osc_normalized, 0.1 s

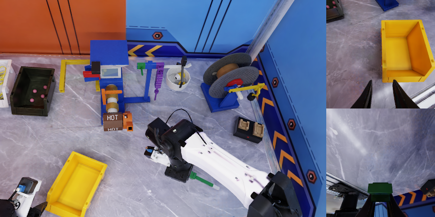R 213 -186 97, -3 -28 -96, 89 -45 11, 20. L 141 232 107, 61 -28 -74, -42 -91 0, 37. Camera 6 2 847, 50 -16 -85, -9 -99 14

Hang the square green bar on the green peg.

[0.034, -0.002, 0.051, 0.070, -0.061, -0.050, 0.85, 0.000, 0.000, 0.000, 0.000, 0.000, 0.000, 0.24]
